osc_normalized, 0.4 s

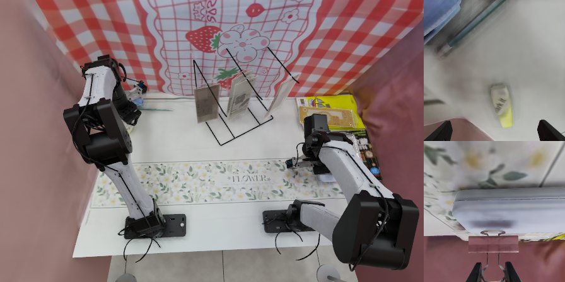R 174 -362 87, -3 -63 -78, 100 -6 1, 23. L 390 355 74, -4 10 -99, -65 -76 -5, 82. Camera -30 55 799, 39 -3 -92, -4 -100 1

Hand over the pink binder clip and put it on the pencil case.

[-0.002, -0.024, -0.063, -0.001, 0.001, -0.001, 0.63, -0.002, -0.002, 0.001, -0.001, -0.001, -0.009, -0.75]
